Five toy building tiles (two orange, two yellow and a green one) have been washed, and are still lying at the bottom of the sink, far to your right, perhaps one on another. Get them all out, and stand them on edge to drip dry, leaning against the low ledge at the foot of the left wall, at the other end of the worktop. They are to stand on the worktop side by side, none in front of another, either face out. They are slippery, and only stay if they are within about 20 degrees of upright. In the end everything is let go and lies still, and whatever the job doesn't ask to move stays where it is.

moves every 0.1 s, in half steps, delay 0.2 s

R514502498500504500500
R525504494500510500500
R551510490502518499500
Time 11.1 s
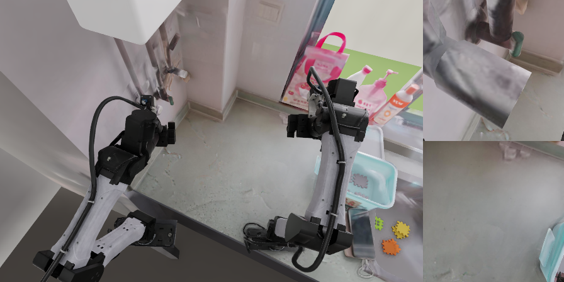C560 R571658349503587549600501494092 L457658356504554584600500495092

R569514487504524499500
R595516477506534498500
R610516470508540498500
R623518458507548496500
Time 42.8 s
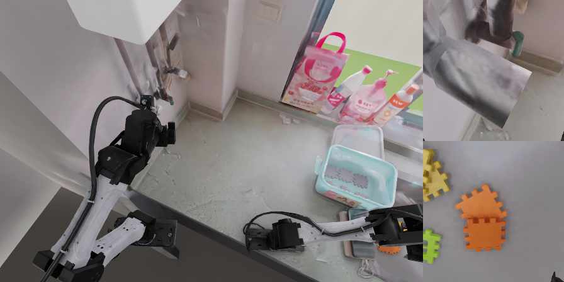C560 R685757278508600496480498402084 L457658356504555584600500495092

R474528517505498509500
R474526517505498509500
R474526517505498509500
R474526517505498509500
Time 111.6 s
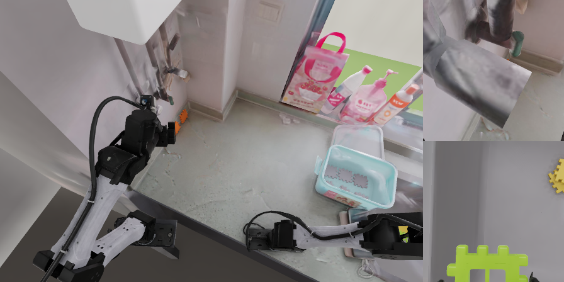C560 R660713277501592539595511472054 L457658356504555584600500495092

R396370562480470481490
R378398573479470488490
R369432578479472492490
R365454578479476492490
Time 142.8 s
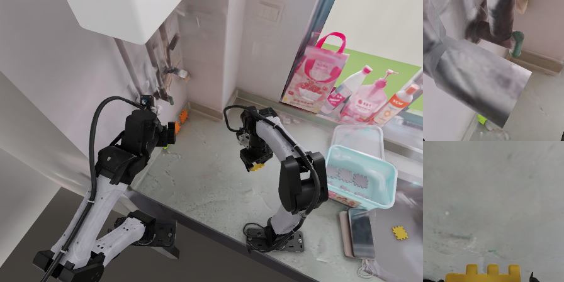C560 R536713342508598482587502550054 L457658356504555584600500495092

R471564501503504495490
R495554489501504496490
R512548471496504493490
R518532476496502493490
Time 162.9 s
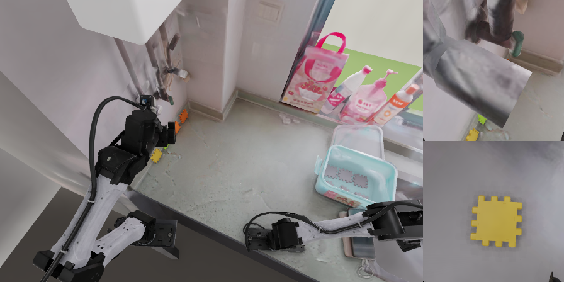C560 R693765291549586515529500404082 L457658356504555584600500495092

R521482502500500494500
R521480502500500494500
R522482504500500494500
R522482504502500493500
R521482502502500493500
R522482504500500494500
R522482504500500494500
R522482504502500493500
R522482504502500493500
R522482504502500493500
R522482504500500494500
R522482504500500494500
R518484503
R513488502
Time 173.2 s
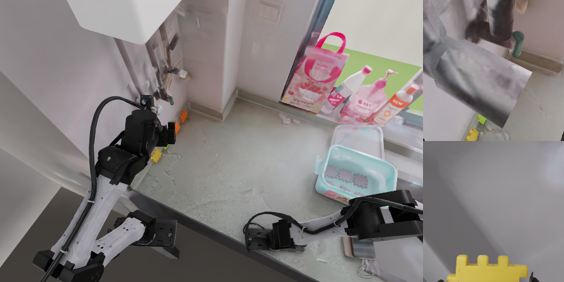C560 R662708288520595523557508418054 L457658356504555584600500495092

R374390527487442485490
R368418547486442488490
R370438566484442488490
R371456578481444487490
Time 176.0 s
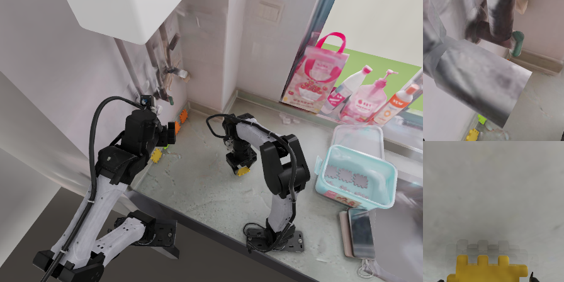C560 R530727343511597478587501548054 L457658356504555584600500495092

R497490511511500501490
R495490512511498501490
R495490512511498501490
R497490511509498501490
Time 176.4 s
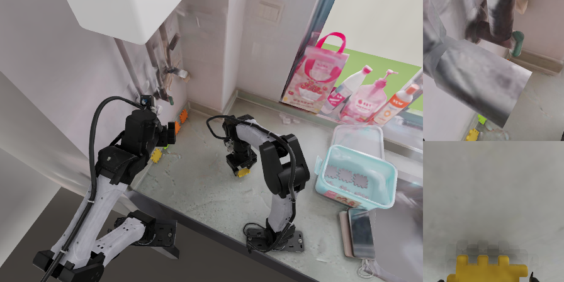C560 R530727343512597478588500548054 L457658356504555584600500495092

R497490511509498503490
R498490513511498503490
R497488511511498501490
R497488511509498501490
R497488511509498501490
R496488514511498503490
R496488514511498503490
R497488511509498501490
R497488511509498501490
R498488513511498503490
R496488514511498503490
R497488511509498501490
R497488511509498501490
R498488513511498503490
R496488514511498503490
R497488511509498501490
R497488511509498501490
R498488513511498503490
R497494511511498503509
R500500508509498501500
R502506506509498501500
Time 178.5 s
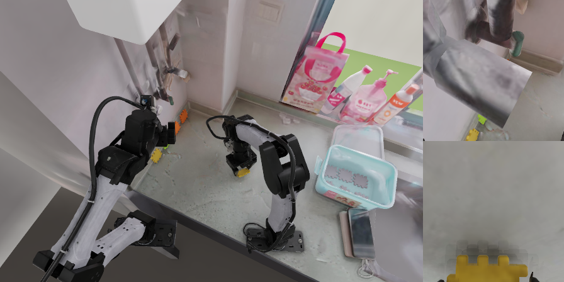C560 R530727343511597478588500548054 L457658356504555584600500495092

R502512506509498501500
R504518501509498501500
R506526498509498501500
R507534496506498500500
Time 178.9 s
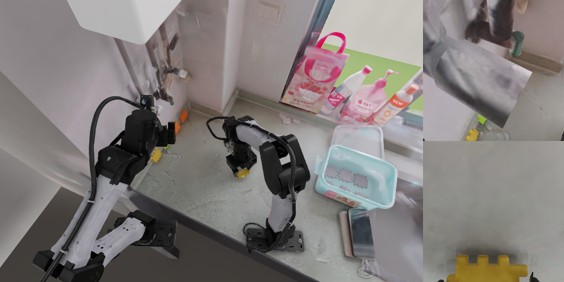C560 R530728343511597479588500548055 L457658356504555584600500495092

R508540493
R508542493
R510542493501498497509
R508534493
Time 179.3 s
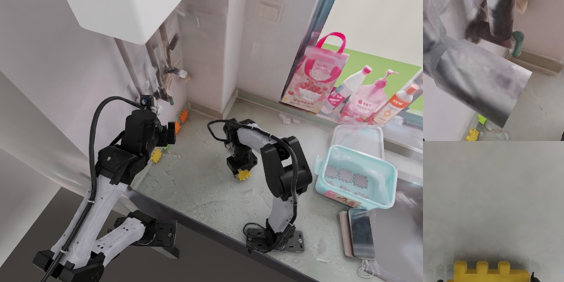C560 R530730342510598482588500548055 L457658356504555584600500495092

R508528493
R506526492
R506526492
R506526492
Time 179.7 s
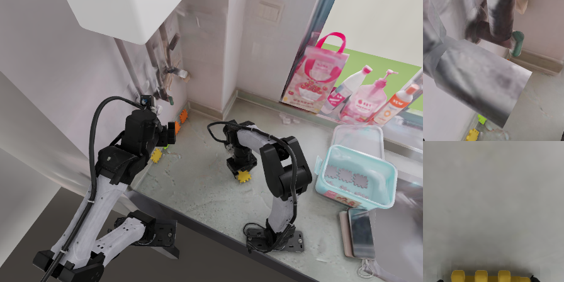C560 R530731342510598483588499548055 L457658356504555584600500495092

R506526492
R508526491
R508526491
R508518498497498499490
R506510500
R504510501498496501511
R503512501498496501511
R505512503500496500508
R508512504
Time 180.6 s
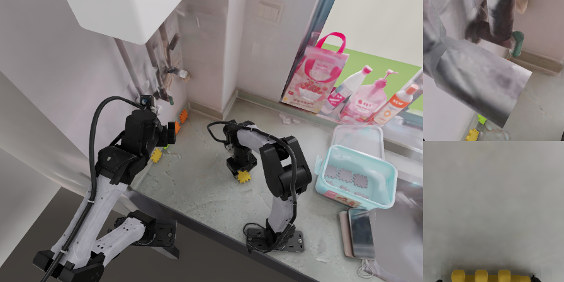C560 R530731342509598482588501548063 L457658356504555584600500495092

R508512504
R509512503
R512510498
R516508491
R520510483
R524510476
R523510478
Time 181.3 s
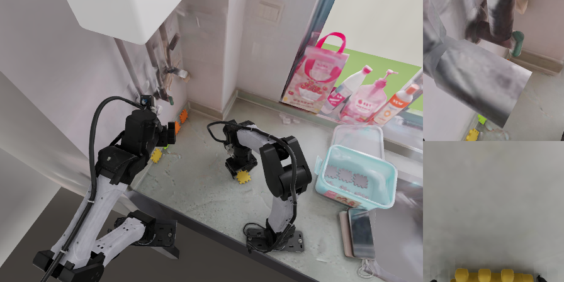C560 R530731342509598483588501548064 L457658356504555584600500495092

R519510481
R517510486
R517510486
R517510486
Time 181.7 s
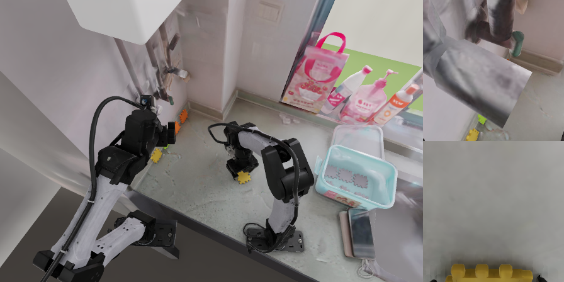C560 R531731341509598484587500549064 L457658356504555584600500495092

R517510486
R517510486
R517510486
R513510490497498497480
R509508495497498497480
R503508495498498501490
R503508497498498501490
R503508495498498501490
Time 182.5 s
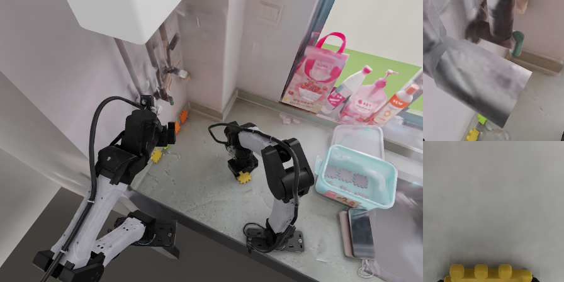C560 R532731341511598484587498549054 L457658356504555584600500495092

R503508495
R503508495
R503508495
R503508495
R503508495
R503494495501498502490
R501480497501496502490
R497450497506494506490
R490422507516492510490
R464406520532486522490
R441398533543484531490
R408418529548478540490
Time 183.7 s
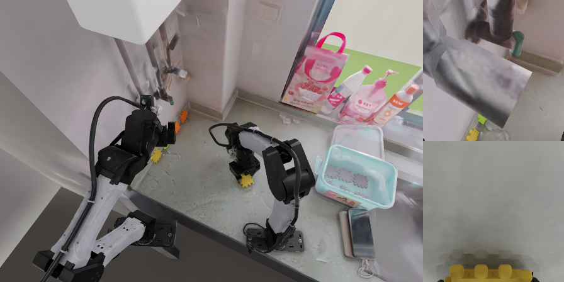C560 R533726336511597480587500549054 L457658356504555584600500495092

R385440521550476545490
R369456509549474550490
R367466491545476549490
R366466487543476551490
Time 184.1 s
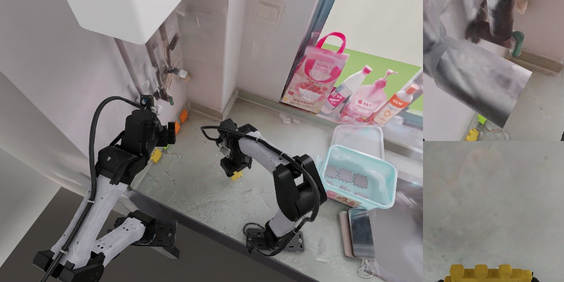C560 R516719340492600504579504561054 L457658356504555584600500495092

R366464485543478551490
R367462485543478551490
R369462484541478552490
R374462485541480550490
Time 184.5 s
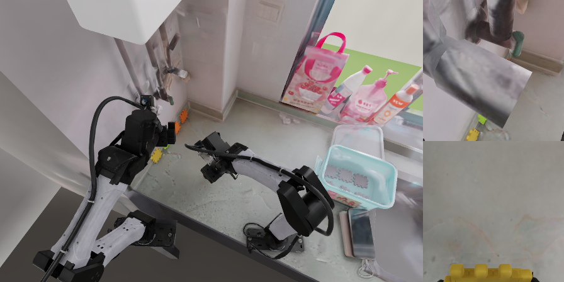C560 R492718339464590525567507573054 L457658356504555584600500495092

R376462484540480548490
R380470485539480544490
R389482486537482539490
R403488492533486534490
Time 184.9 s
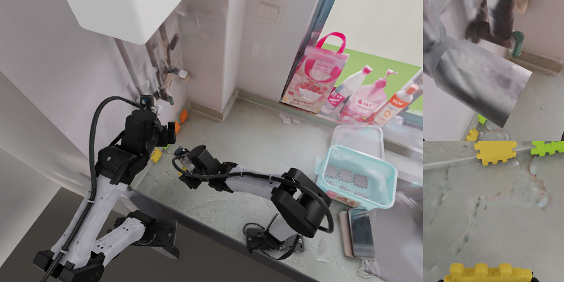C560 R468714337435567536553507584054 L457658356504555584600500495092

R413486498532488530490
R418500513525492519490
R414512527521494512490
R420508538516498510490
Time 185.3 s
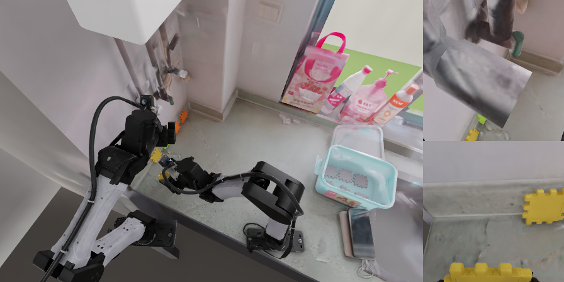C560 R452718335422550537545504589054 L457658356504555584600500495092

R423488541517500514490
R448494529513502508490
R466508519510502505490
R479516513509502501490
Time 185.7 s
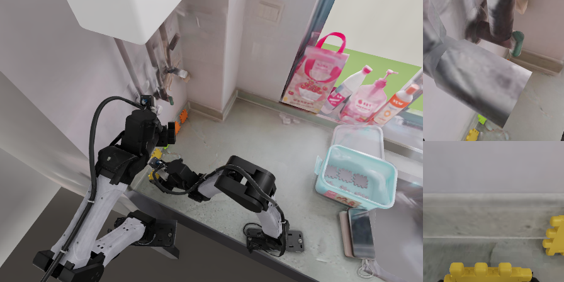C560 R441724340419546538544502590054 L457658356504555584600500495092

R486526509
R495526504
R503526501502500493490
R506524498500500492490
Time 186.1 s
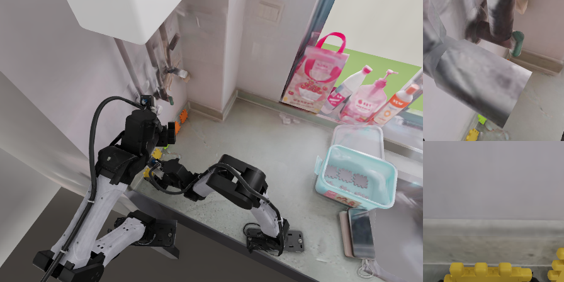C560 R437724342418541540544501590054 L457658356504555584600500495092

R508524498500500492490
R508524498500502492490
R508524500500502492490
R508524500500502492490
R508524498500502492490
R502524499500502492490
R498524501500502492490
R494524502500502492490
R494526502499502490490
R494524500499502490490
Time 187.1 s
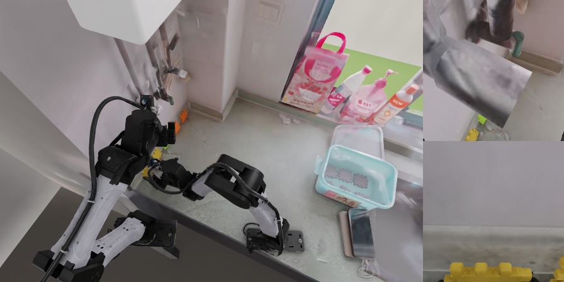C560 R435724343418540540544501590054 L457658356504555584600500495092

R494524500499502490490
R500500500500500500490
R500500500
R502504499
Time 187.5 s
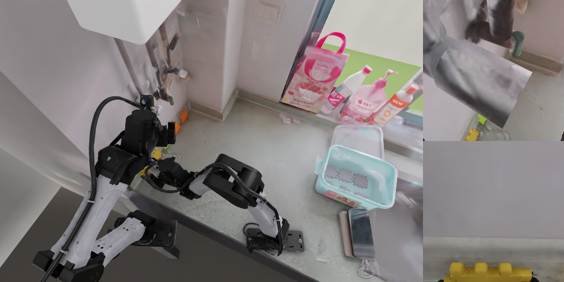C560 R434724344418541540544500590054 L457658356504555584600500495092

R502504499
R502504499499500498517
R502504499499500498517
R501500502500500500511
R495474504504500505500
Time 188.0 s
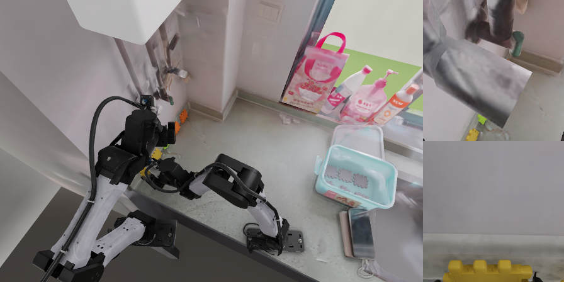C560 R435728343420545539544500590070 L457658356504555584600500495092

R495466504504500507500
R493466504505500509500
R504460501505502509500
R515456495505500509500
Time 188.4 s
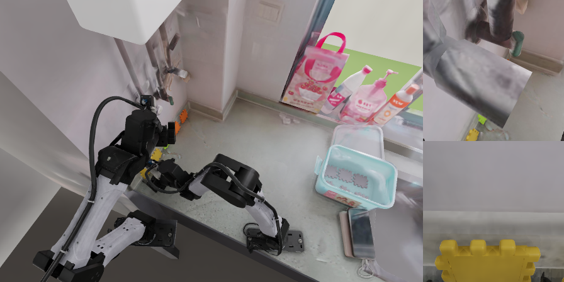C560 R435729343420546539544501590070 L457658356504555584600500495092

R533444485505500509500
R550428478507500510500
R566404469507500510500
R572380467509500514500
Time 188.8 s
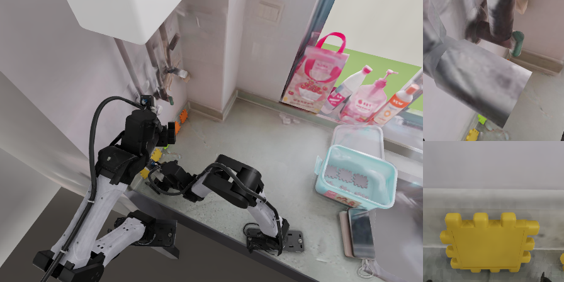C560 R441730340421549538544501590070 L457658356504555584600500495092

R579358479512500519500
R589354491513500521500
R607376521512502519500
R614390542514500519500
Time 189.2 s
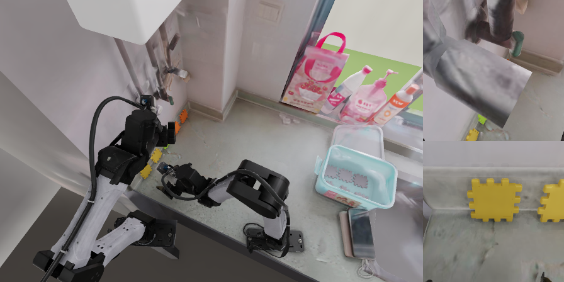C560 R456718334421549538544502590070 L457658356504555584600500495092

R618404556516496518500
R617410554518492517500
R607412546519486519500
R597416537520484517500
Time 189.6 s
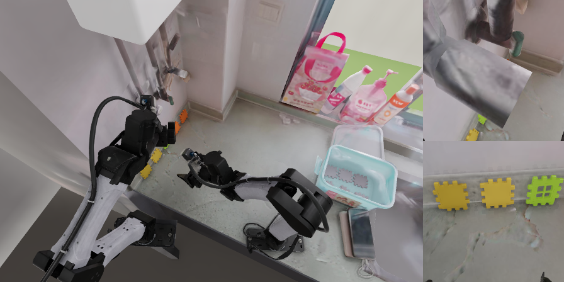C560 R478709345422545543550504586070 L457658356504555584600500495092

R577422524521482514500
R562426516523482514500
R541428510523482514500
R528430510524486511500
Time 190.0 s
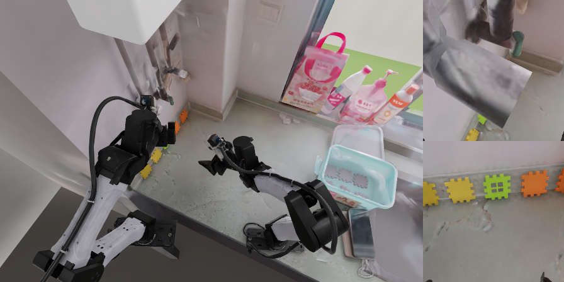C560 R495704352420541543550507586070 L457658356504555584600500495092

R510430505526488509500
R500430506528490508500
R494432508525492507500
R497436511525494507500
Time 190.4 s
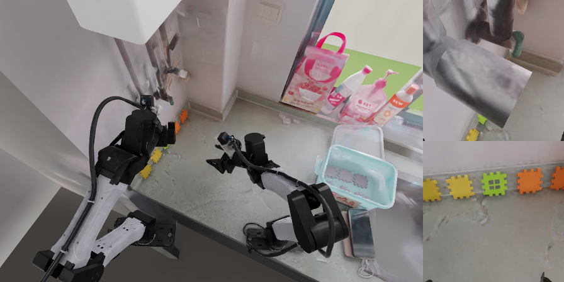C560 R499703352417540539546509588070 L457658356504555584600500495092

R498436513525496505500
R498436515525498505500
R498436515525498505500
R498438515525498505500
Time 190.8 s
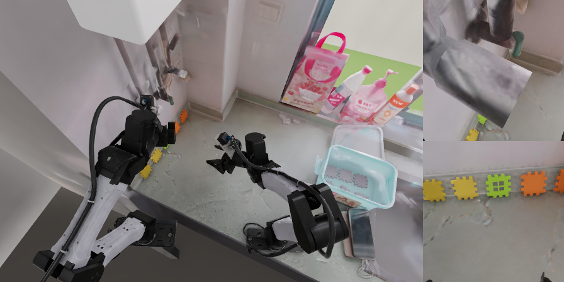C560 R499703351416539538545509589070 L457658356504555584600500495092

R498438515525498505500
R498438515525498505500
R498438513525498505500
R498438513525498505500
R497448511520500504500
R499460509516500503500
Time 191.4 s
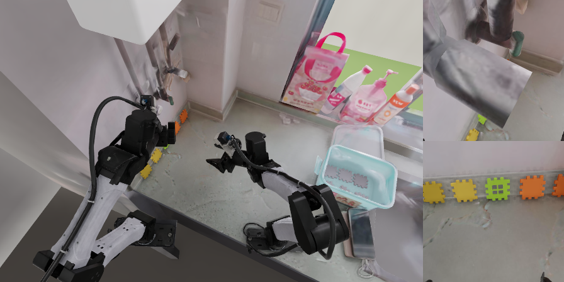C560 R499700352416537539544506589070 L457658356504555584600500495092

R499462509514500504500
R499462509514500504500
R499462509516500503500
R499462509516500503500
R499462509514500504500
R499462509514500504500
R499462509516500503500
R499462509516500503500
R500462508514500504500
R499462509514500504500
R499462509516500503500
R499462509514500504500
R499462509514500504500
R499462509516500503500
R499462509516500503500
R499462509514500504500
R499462509514500504500
R499462509514500504500
R499462509516500503500
R499462509516500503500
R500466508514500504500
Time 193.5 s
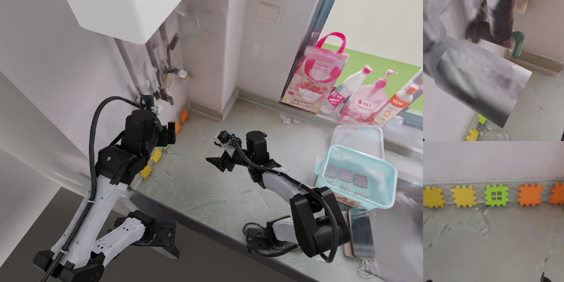C560 R499699352416536540544505590070 L457658356504555584600500495092

done
